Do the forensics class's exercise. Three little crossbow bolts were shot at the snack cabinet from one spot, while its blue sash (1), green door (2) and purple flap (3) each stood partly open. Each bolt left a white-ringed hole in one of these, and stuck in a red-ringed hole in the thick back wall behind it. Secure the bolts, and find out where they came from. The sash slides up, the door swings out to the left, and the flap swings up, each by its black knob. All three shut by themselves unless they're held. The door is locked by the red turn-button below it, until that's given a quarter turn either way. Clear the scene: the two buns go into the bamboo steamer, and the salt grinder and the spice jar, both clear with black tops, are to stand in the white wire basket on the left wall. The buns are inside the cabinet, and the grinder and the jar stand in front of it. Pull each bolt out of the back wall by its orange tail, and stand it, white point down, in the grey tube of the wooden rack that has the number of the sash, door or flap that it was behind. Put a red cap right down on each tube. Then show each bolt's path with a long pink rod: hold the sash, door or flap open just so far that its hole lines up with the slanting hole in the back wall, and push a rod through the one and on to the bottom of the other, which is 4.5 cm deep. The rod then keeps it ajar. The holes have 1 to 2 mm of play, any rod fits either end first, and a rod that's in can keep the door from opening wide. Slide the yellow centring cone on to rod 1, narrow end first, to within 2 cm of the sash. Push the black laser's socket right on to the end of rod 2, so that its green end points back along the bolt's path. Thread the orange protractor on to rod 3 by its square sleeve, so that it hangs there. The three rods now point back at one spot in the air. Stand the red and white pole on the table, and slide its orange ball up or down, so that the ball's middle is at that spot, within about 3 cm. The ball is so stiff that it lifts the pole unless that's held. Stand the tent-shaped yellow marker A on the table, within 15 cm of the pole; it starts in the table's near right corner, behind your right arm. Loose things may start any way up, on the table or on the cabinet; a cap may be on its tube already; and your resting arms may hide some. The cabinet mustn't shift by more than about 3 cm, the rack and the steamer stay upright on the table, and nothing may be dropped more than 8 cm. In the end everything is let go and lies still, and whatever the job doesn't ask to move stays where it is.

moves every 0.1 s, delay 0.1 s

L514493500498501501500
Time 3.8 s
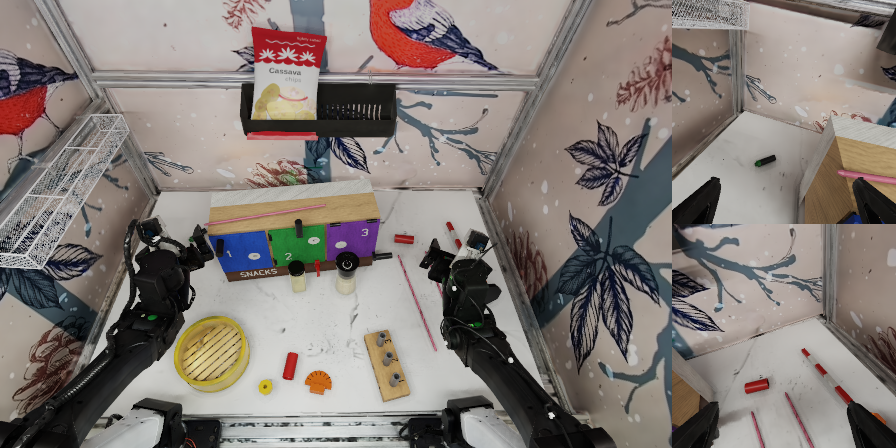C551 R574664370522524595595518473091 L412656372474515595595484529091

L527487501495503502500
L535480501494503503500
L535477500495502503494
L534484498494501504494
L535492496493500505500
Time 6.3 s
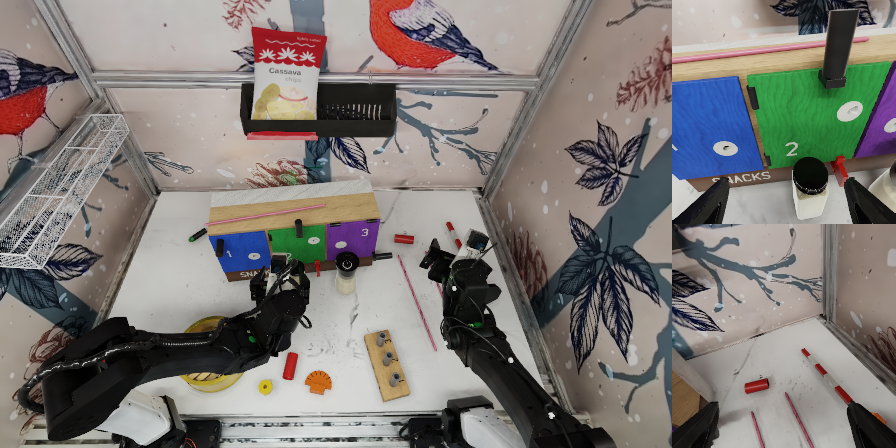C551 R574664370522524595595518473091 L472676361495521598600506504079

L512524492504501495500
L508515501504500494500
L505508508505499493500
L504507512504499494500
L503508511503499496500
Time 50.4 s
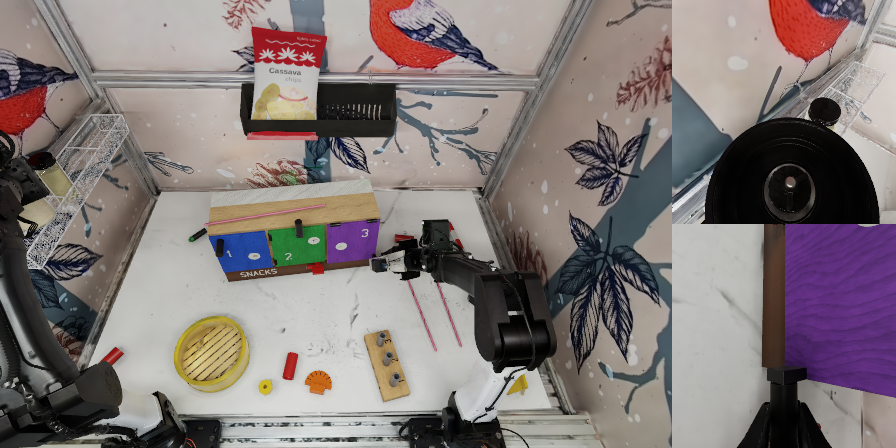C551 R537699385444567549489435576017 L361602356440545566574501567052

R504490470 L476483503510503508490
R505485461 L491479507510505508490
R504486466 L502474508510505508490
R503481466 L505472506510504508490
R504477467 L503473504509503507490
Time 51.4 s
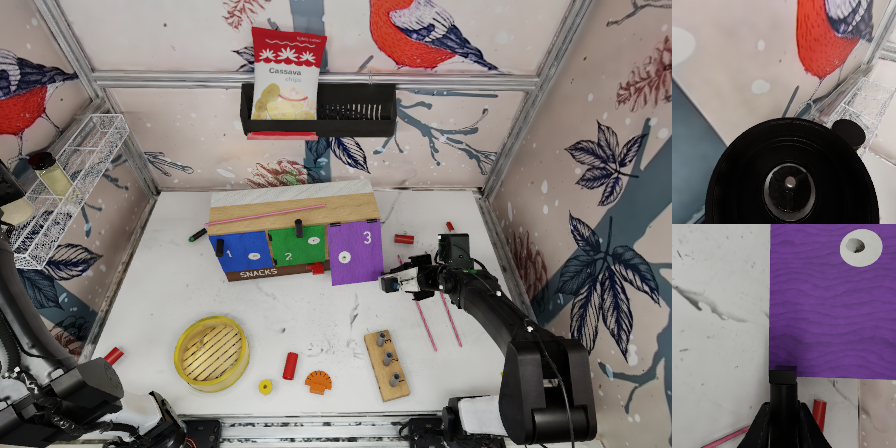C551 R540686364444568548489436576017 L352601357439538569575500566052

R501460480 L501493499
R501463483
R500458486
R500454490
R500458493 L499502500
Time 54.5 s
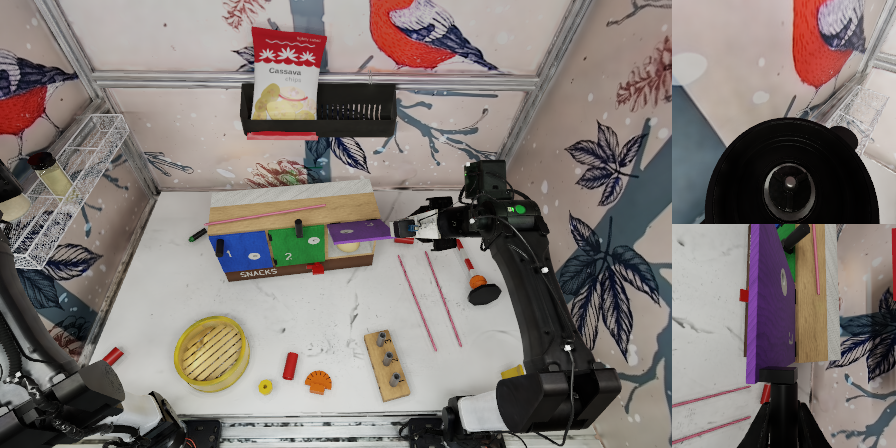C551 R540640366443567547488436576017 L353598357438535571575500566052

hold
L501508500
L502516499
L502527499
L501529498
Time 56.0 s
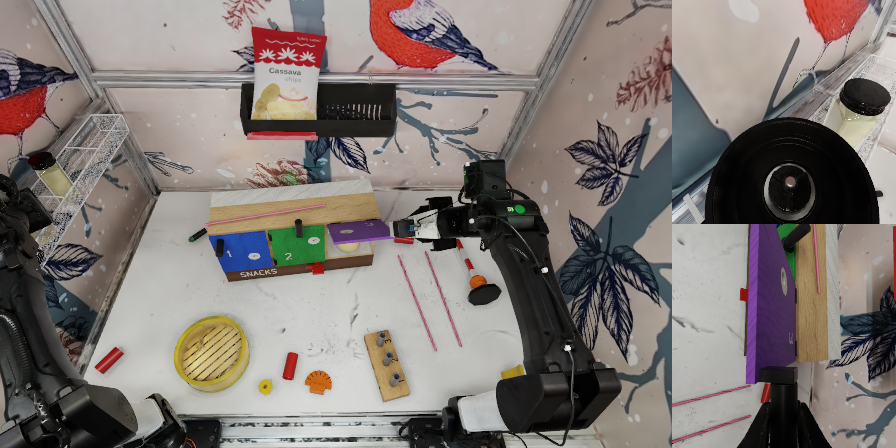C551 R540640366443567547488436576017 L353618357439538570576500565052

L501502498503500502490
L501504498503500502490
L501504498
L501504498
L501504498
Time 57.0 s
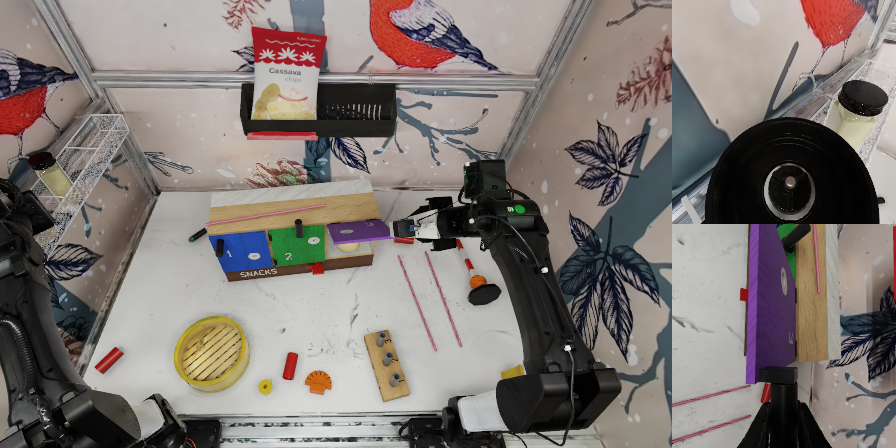C551 R540640366443567547488436576017 L353618357438534571576500565052

L500504499
L500504499
L500504499
L500504499
L500504499
L500504499499500499517
L500504499499500499517
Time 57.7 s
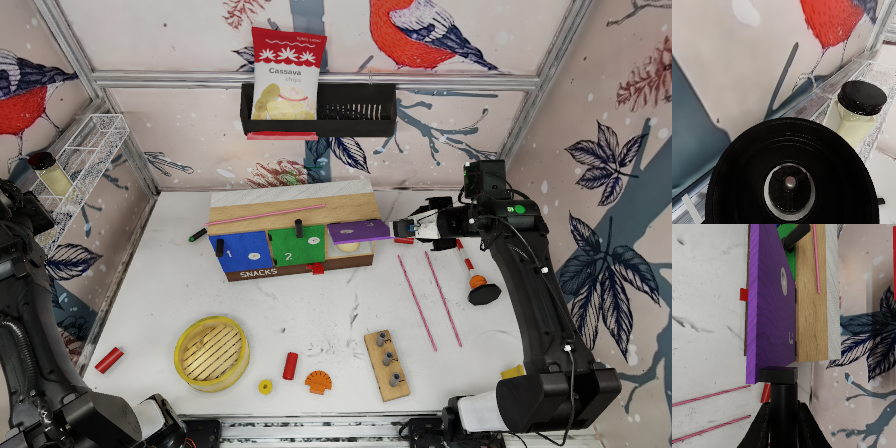C551 R540640367443567548488436576017 L353618356438533572576500565052

L500504500499500499515
L500506501
L499508501497500498500
L499508501497500498500
L499507501497500498500
L499507501497500498500
L503504496
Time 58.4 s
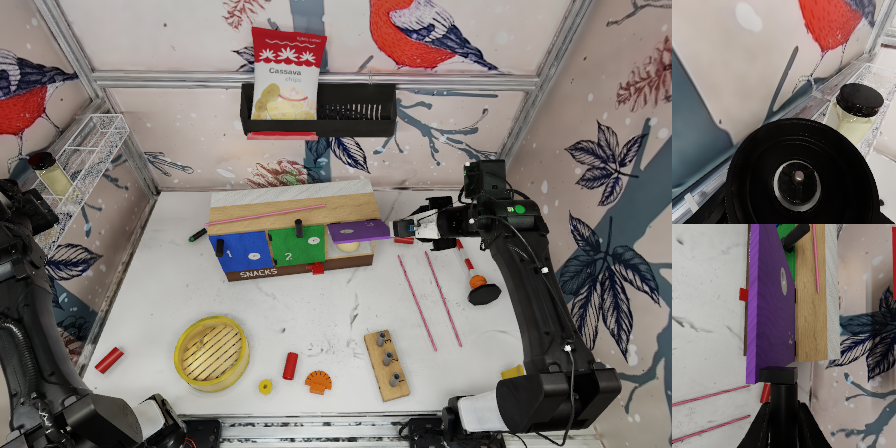C551 R540640367443567548488436576017 L354617356438532572576500565067

L508499491
L512492486
L515487482
L518482480
L519481479
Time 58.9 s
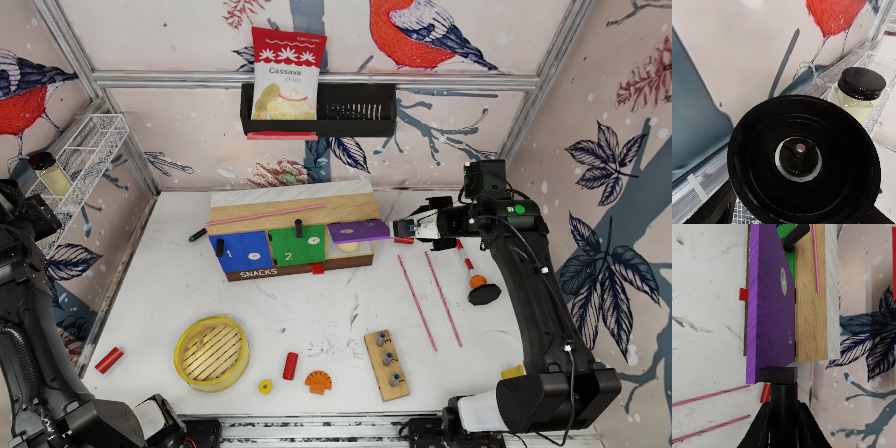C551 R540640367443567548488436576017 L356619353439536570576500565067

L527484479
L535487479500502500500
L542494482499503499500
L543503485498502498500
L542510488497502497500
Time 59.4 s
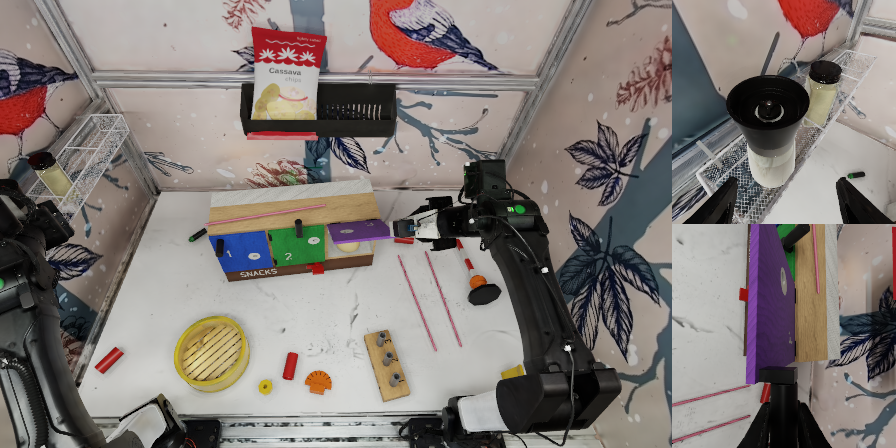C551 R540640367443567548488436576017 L369615347442536574579500562067

L539518489495501497492
L536522487494500497492
L535522487494499497495
L521516487496497498500
L518516485496496499495
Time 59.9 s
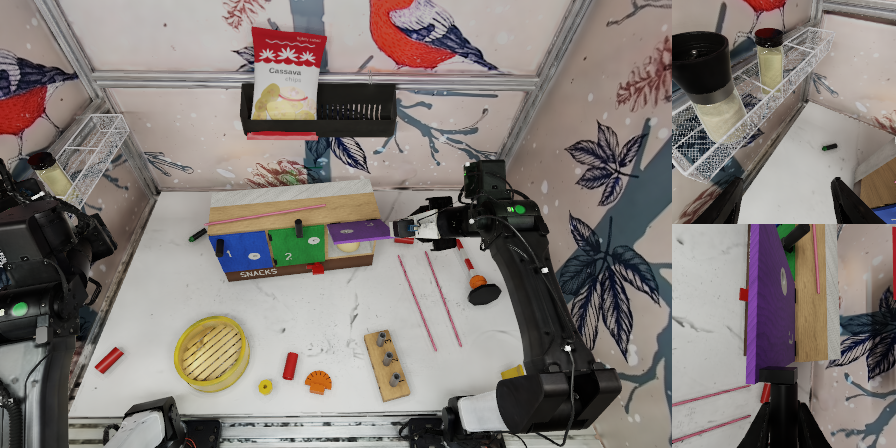C551 R540640367443567548488436576017 L388620346452541578585500553060

L520520484496497499495
L530523484495500499500
L518517485496498500500
L515517484497497501493
L517519484498497502493
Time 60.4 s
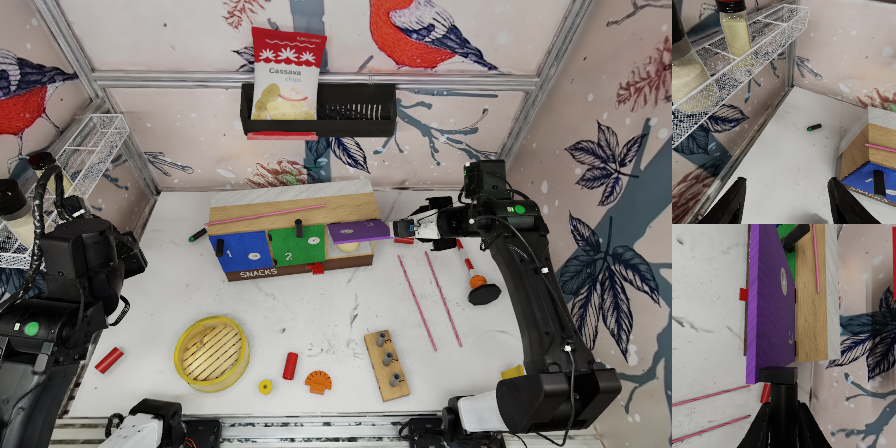C551 R540640367443567548488436576017 L401626342457544579588500548054

L528525485497501503500
L516518487498498503500
L513515488501498504493
L515514489504499505493
L526518491504503506500
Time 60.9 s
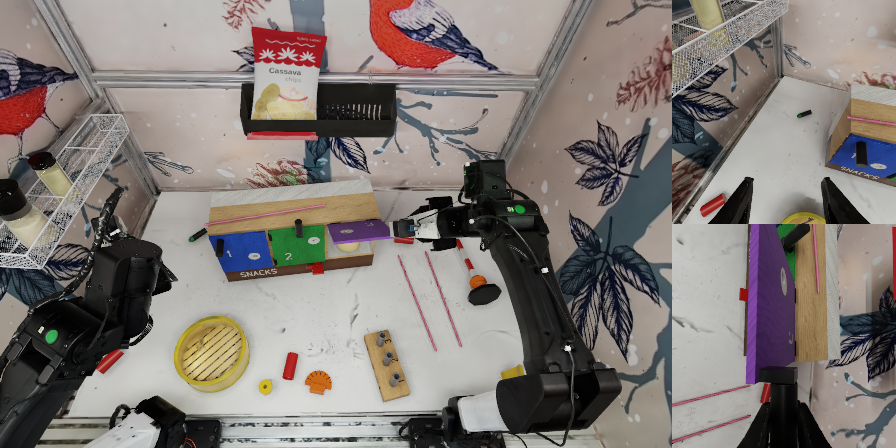C551 R540640367443567548488436576017 L414634339464545582592503539043

L515512493504500505500
L514510495505499505494
L518511497507501505494
L530515498507505506500
L520511499506502505500
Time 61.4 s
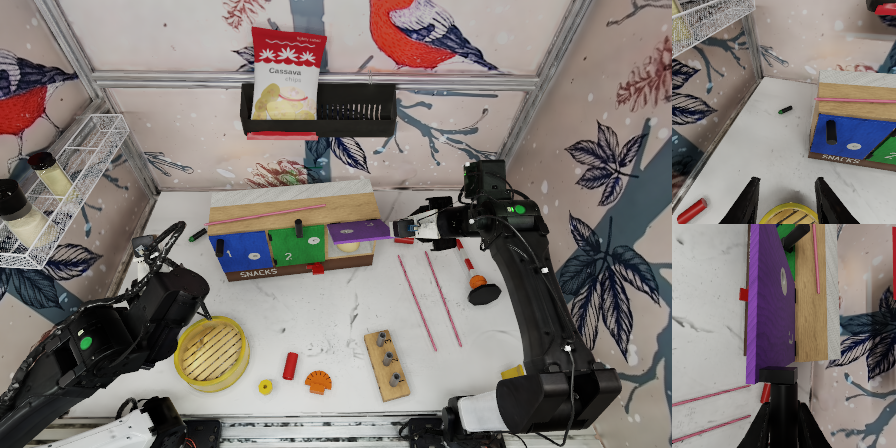C551 R540640367443567548488436576017 L426640337471541586595506530037

L521507501508502503495
L524507501509503502495
L532511500509506502500
L523507501507504502500
L524506501508503501500
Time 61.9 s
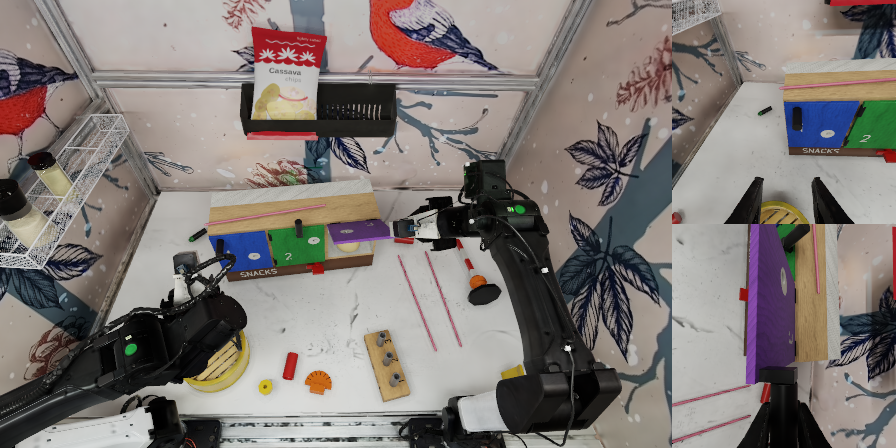C551 R540640367443567548488436576017 L438647337479535591598509519033

L527506501508504500500
L536511500508507500500
L525508501507504500500
L526509501507504500493
L529509501507505500493
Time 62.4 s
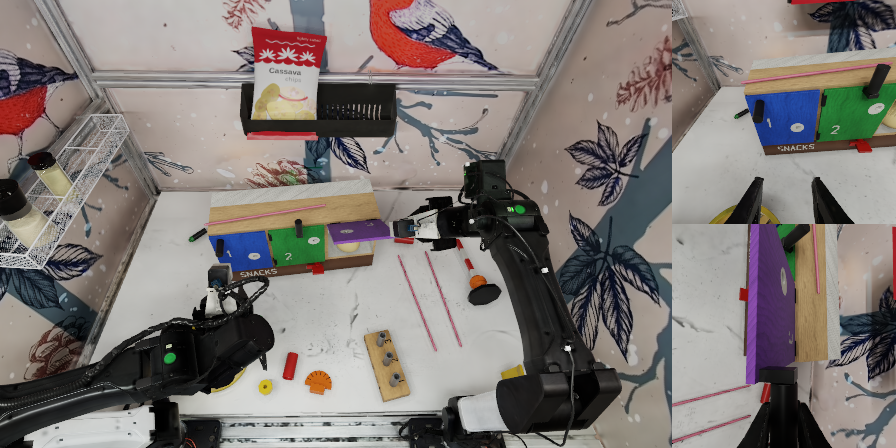C551 R540640367443567548488436576017 L451653337488531594599508510031

L535512500507507500500
L526507500506505501500
L527507501506505500500
L530508501506506499500
L536514500506507500500
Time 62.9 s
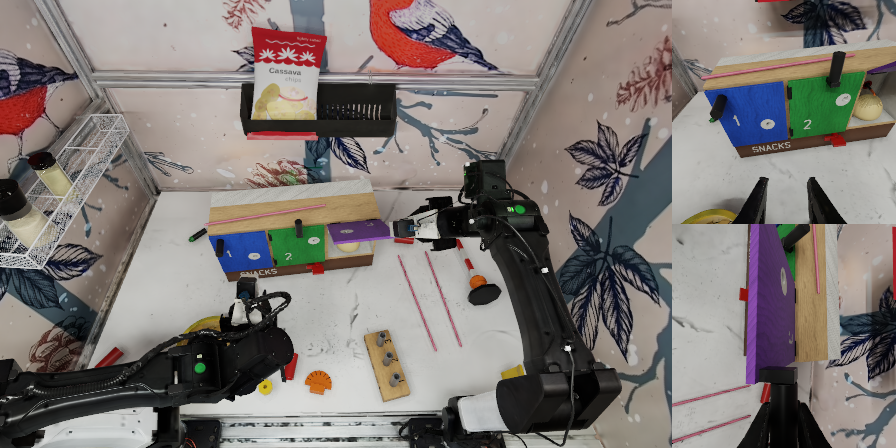C551 R540640367443567548488436576017 L463659337497527596600507501026

L527510500505505500500
L529509501505506498500
L532509502505507497500
L539516502505509498500
L531511501504507498500
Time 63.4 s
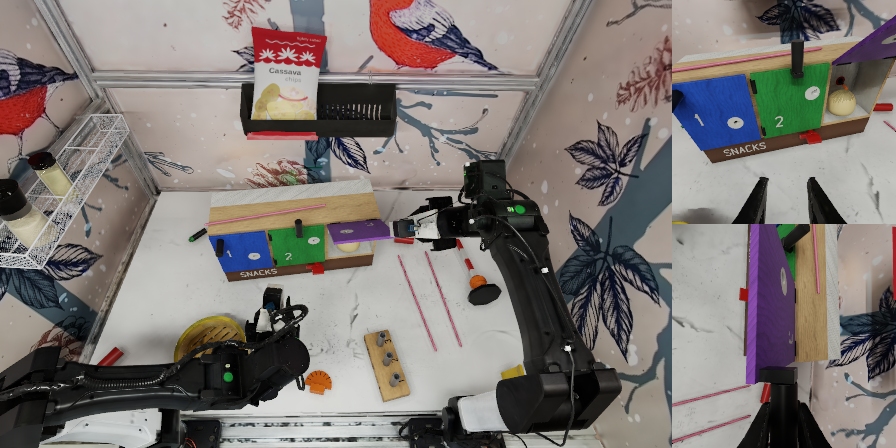C551 R540640367443567548488436576017 L475667337505523597600507493026

L532509502505508496500
L535508504506509494500
L539514504506510495500
L532511503505509496500
L528504504506508494500
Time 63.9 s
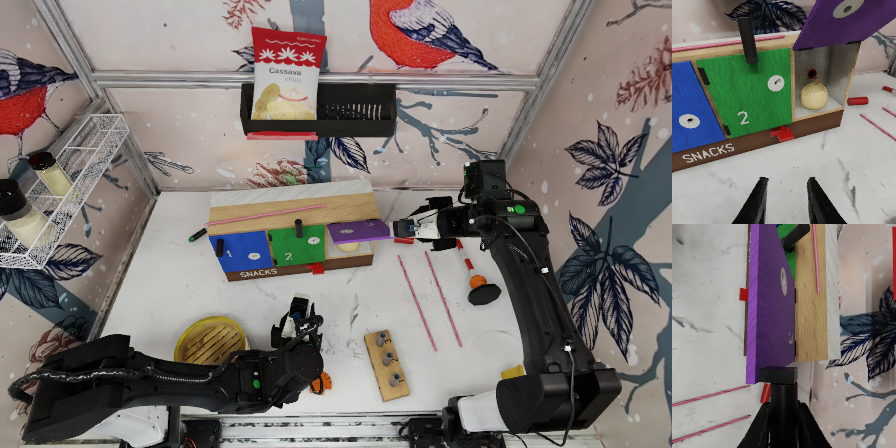C551 R540640367443567548488436576017 L488676339515519597598506484026

L524500504506507494500
L522503504505507495500
L518504503505506497500
L514501504504505497500
L511501504504504498500
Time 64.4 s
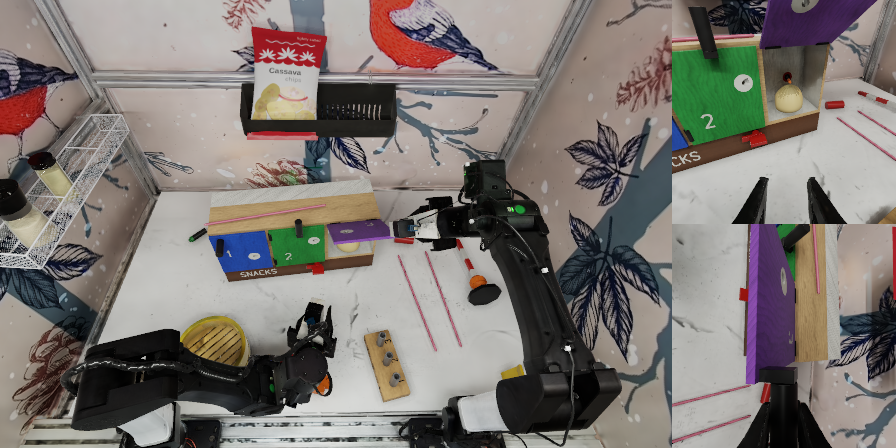C551 R540640367443567548488436576017 L497679339524513596597502476026

L509501504503503498500
L509502503503503499500
L509502503503503499500
L509502503503503499500
L507500503502502499500
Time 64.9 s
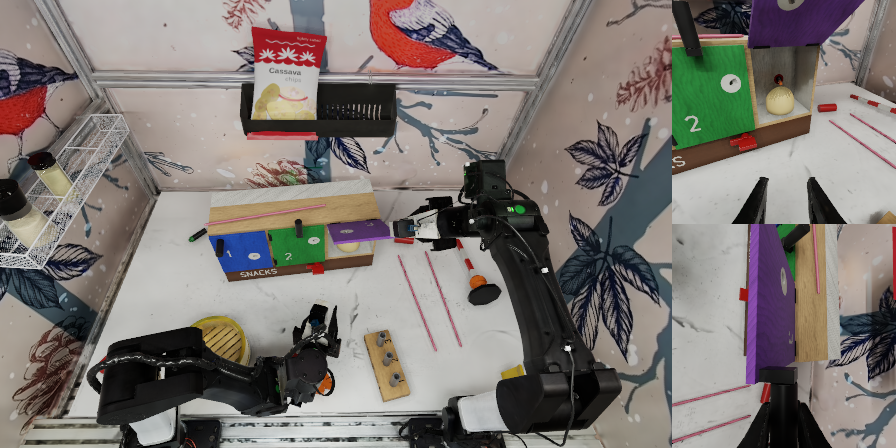C551 R540640367443567548488436576017 L500681340527510596596500473026

L505498502
L504497502
L503497502
L503498502
L503498502
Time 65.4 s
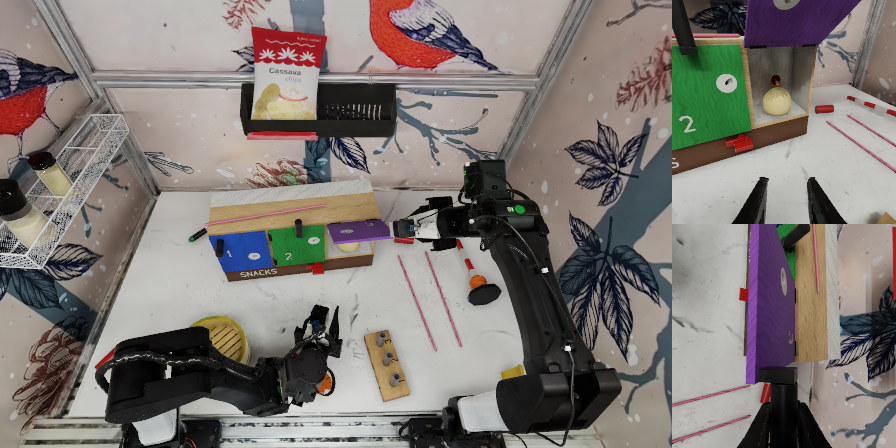C551 R540640367443567548488436576017 L500681340528509596596499472026

L503498502
L502498502
L502499501
hold
hold
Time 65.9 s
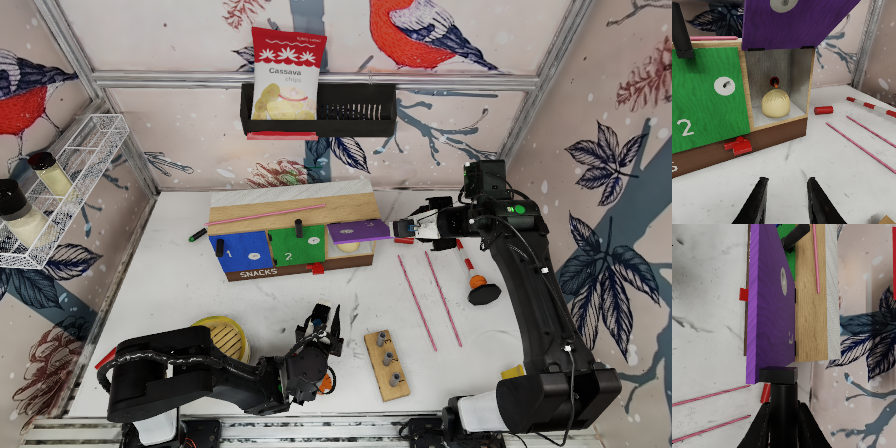C551 R540640367443567548488436576017 L501680341528508596596500472026

hold
hold
hold
L508498510500495499514
L516496519500490498514
L521497527500486497525
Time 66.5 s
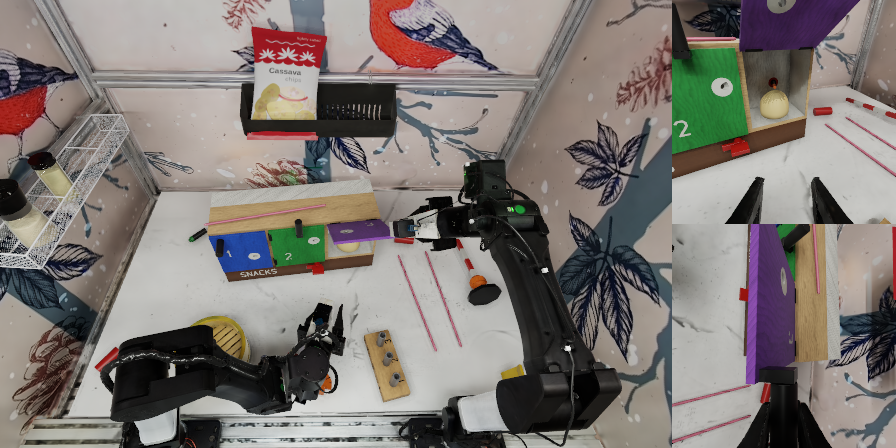C551 R540640367443567548488436576017 L503680342527508596596499473036

L517501529500484498518
L512507531499482500525
L510511533498481501516
L508516535497480502518
L505522537497481504510
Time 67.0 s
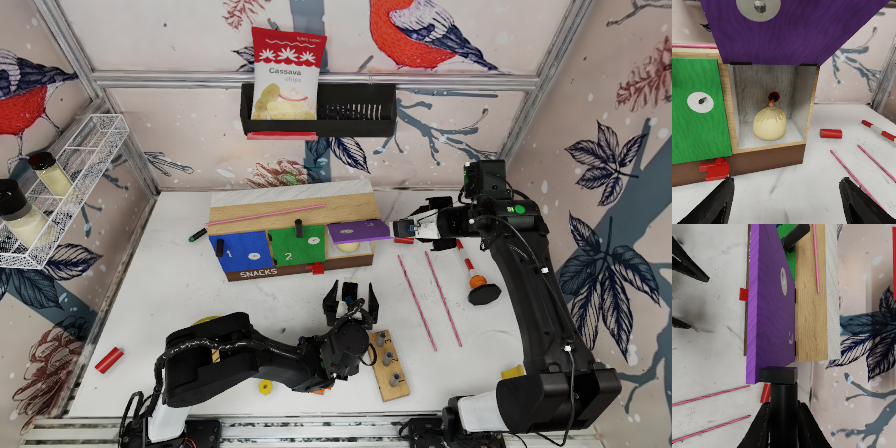C551 R540640367443567548488436576017 L514678355510505599599494490074

L501525533497482506506
L497527531497485507506
L495524527497488506506
L495520524497490505500
L495516519498492504500
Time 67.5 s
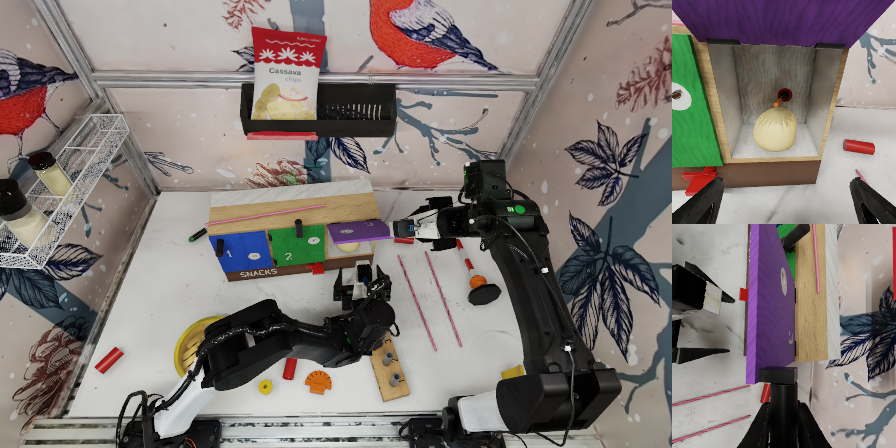C551 R540640367443567548488436576017 L517685369492507599600497508087

L495514516498495503500
L494514512498496503500
L494513511498497503500
L495511510499498502500
L497510508
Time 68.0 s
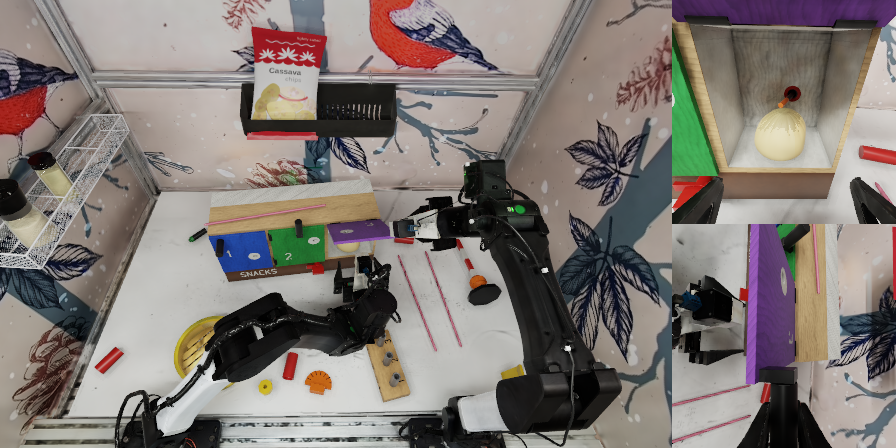C551 R540640367443567548488436576017 L516688376487507599599498513087

L498510508
L499508508
L499507508
L499505505
L500504502
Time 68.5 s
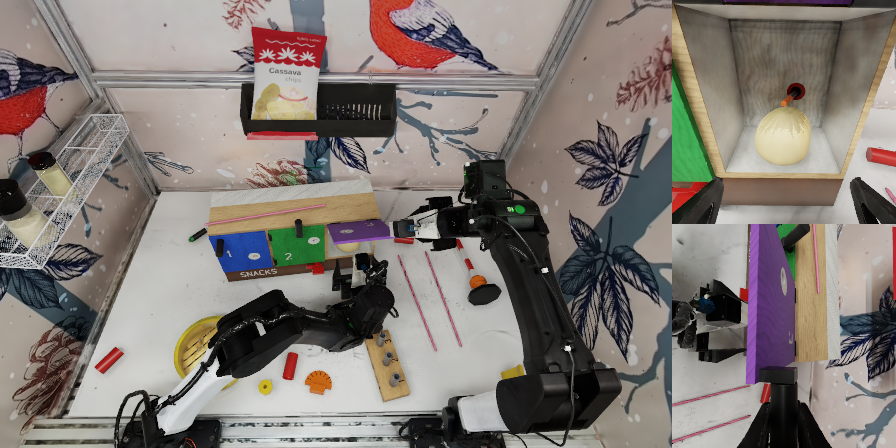C551 R540640367443567548488436576017 L515690379486508599599499514087

L501504500
L501504500
L501504500
L500505500
L500504500
L500503500
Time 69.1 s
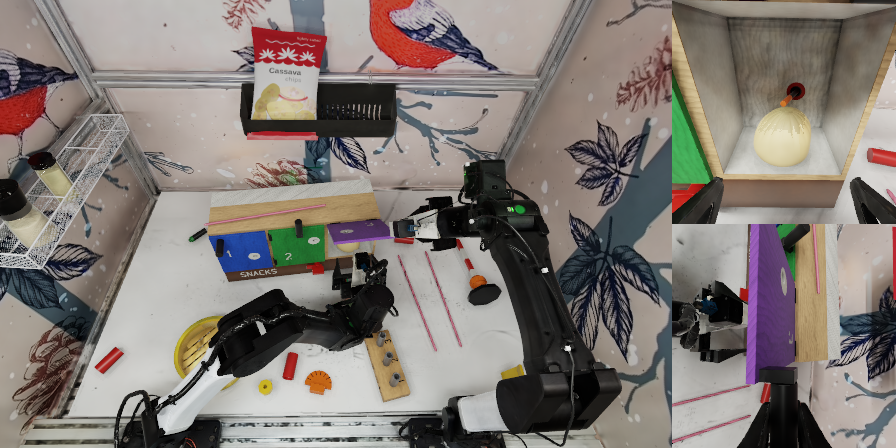C551 R540640367443567548488436576017 L515690380486508599599499514087

hold
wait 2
L497505512
L494509525
L492509532
L492507533
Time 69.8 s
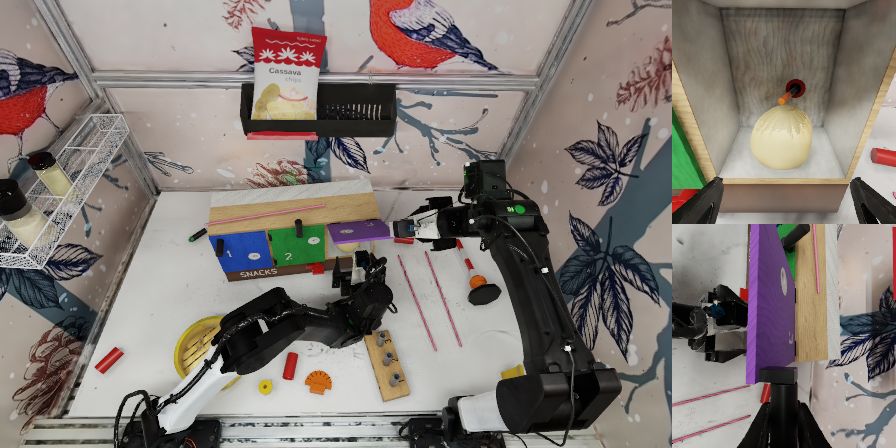C551 R540640367443567548488436576017 L515693384486508599599500514087

L496501527
L501498521
L502497513
L502499511
L500501511
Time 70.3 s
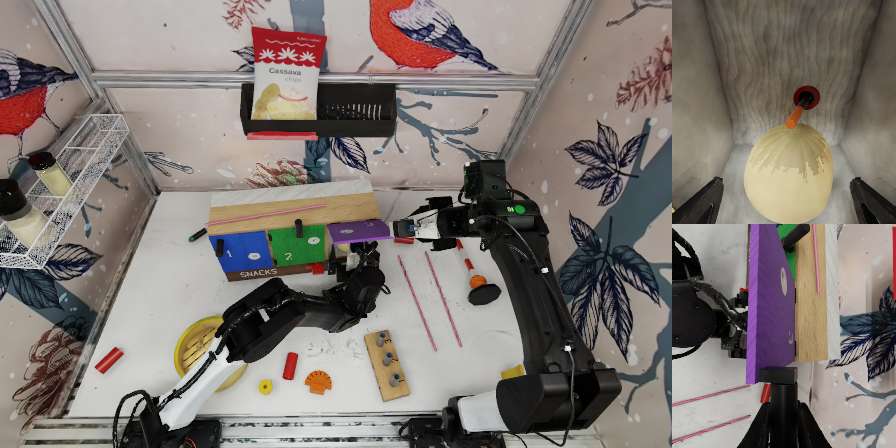C551 R540640367443567548488436576017 L512694393485508598599500515087

L499501512
L498501509
L499501508
L500501507
L500502508
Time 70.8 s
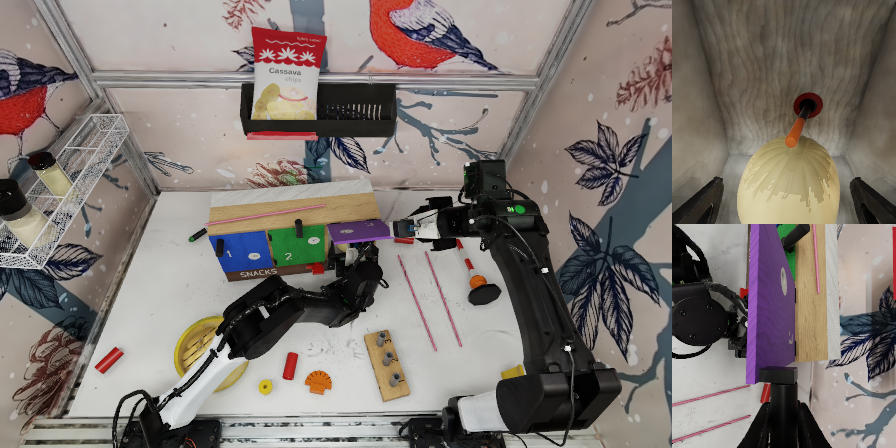C551 R540640367443567548488436576017 L512693397485508599599499515087

L498503509
L498503508
L498503505
L500502502
hold
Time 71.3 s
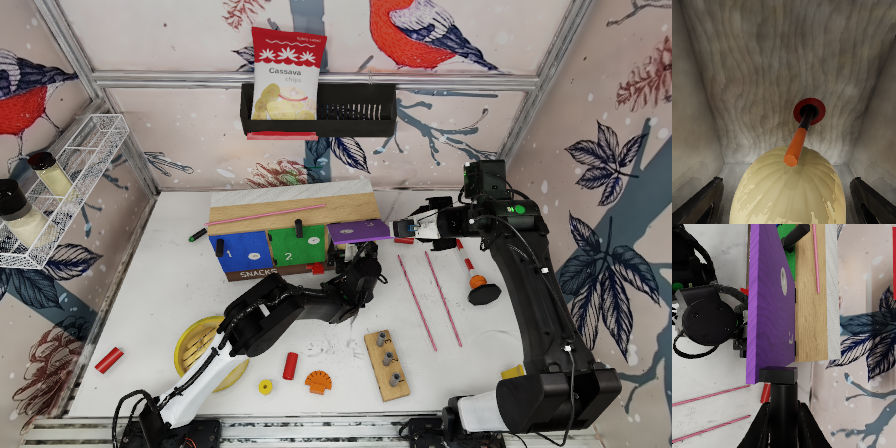C551 R540640367443567548488436576017 L512694400485508599599498515087

hold
L500502500499501501495
L500501500499500501495
L499501500500500501492
L499500500500500501492
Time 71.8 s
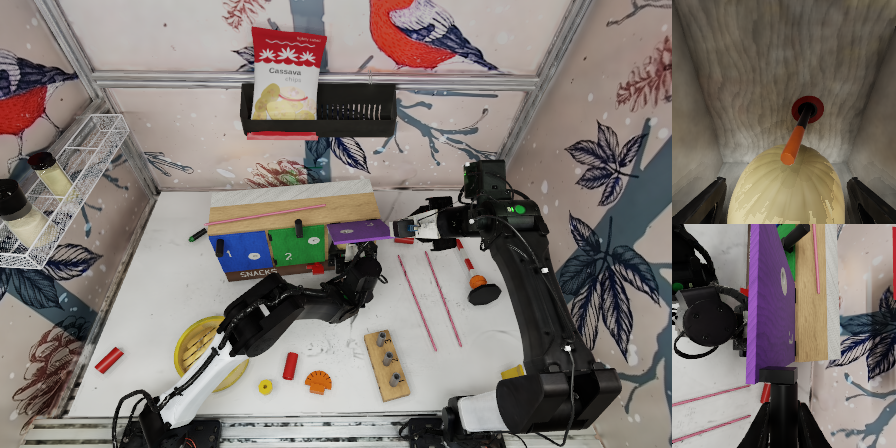C551 R540640367443567548488436576017 L512694400486508599599499514082

L499500500500500500492
L499500500500500500492
L499500500500500500492
L499500500500500499492
L500500500500500500492
